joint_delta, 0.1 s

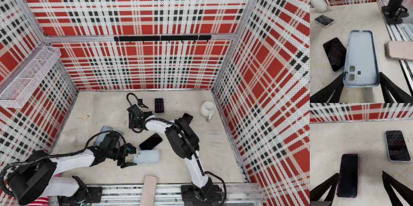R joints 44 122 87 -13 26 31, 446 24 77, 73 10 -68, 8 -99 -6, 96. L joints -38 78 24 5 36 39, 170 40 55, 4 -80 -60, -100 0 -6, 75. Camera -119 -69 881, 64 -1 -77, -1 -100 0

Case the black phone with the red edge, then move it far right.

R571554589380538577501 L491570468572491495495
